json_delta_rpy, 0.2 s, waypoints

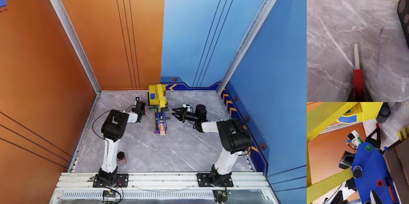R 396 -89 151, 42 90 -13, -26 -2 -96, 36. L 527 177 17, 79 8 -61, 11 -99 0, 13. Camera -128 55 874, 65 0 -76, 0 -100 0

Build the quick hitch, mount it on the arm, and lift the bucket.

{"right": {"position": {"x": 0.0, "y": 0.1, "z": 0.0}, "rotation": {"roll": 0.0, "pitch": 0.1, "yaw": 0.0}, "grip": 0.38}, "left": {"position": {"x": -13.7, "y": -11.7, "z": 26.3}, "rotation": {"roll": 5.2, "pitch": 3.2, "yaw": -14.8}, "grip": 0.00}}
